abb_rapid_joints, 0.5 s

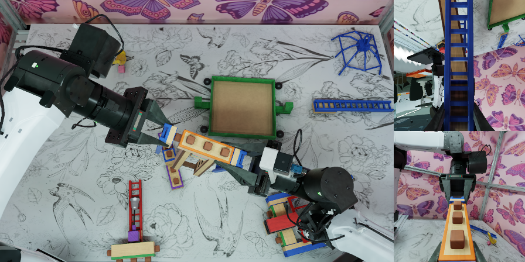R joints 31 70 17 70 -41 0, 213 -45 281, 28 93 23, 93 -32 19, 31. L joints -24 92 97 -80 47 -96, 246 61 295, -13 -74 -66, 93 -33 18, 31. Camera 3 2 866, 40 0 -92, 0 -100 0
T_ROB_R: MoveAbsJ [31.2,69.7,16.7,70.4,-40.9,0.1], vmax, fine, tool0;
T_ROB_R: g_MoveTo 31.2;
T_ROB_L: MoveAbsJ [-23.6,92.3,97.5,-79.7,46.8,-96.1], vmax, fine, tool0;
T_ROB_L: g_MoveTo 30.9;

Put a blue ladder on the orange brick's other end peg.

T_ROB_R: g_MoveTo 0.0;
T_ROB_L: MoveAbsJ [-23.6,92.1,97.4,-79.1,46.1,-96.5], vmax, fine, tool0;
T_ROB_L: g_MoveTo 0.0;
